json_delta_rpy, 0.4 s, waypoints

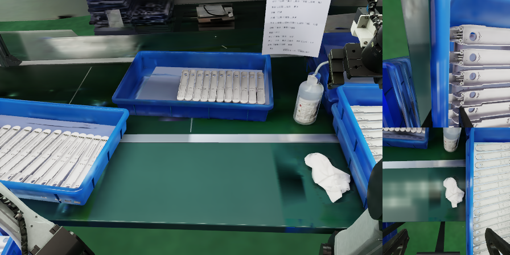R 275 -294 354, 48 0 -88, -1 -100 0, 93. L 240 737 111, 18 27 -94, 98 -9 16, 27. Camera -247 -25 701, 75 8 -66, 6 -100 -6

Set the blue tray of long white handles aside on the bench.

{"left": {"position": {"x": 2.3, "y": 93.1, "z": 43.8}, "rotation": {"roll": 12.1, "pitch": -5.0, "yaw": 5.7}, "grip": 0.00}}
